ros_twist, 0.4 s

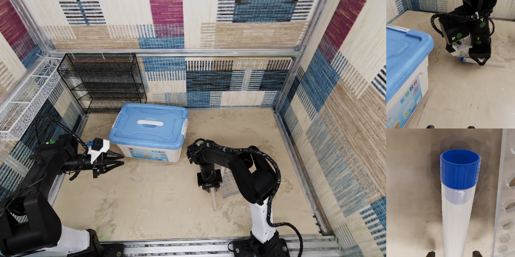R 236 -145 22, -21 -19 -96, 7 -98 18, 30. L 268 206 236, 22 -93 -31, -97 -23 1, 25. Camera -122 -53 886, 63 -2 -77, -3 -100 0

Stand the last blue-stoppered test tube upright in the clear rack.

right_twist: {linear: {x: -0.004, y: -0.005, z: -0.016}, angular: {x: 0.00, y: 0.01, z: 0.00}}
right_gripper: {position: 0.029}
left_twist: {linear: {x: 0.000, y: 0.000, z: 0.000}, angular: {x: 0.00, y: 0.00, z: 0.00}}
left_gripper: {position: 0.025}
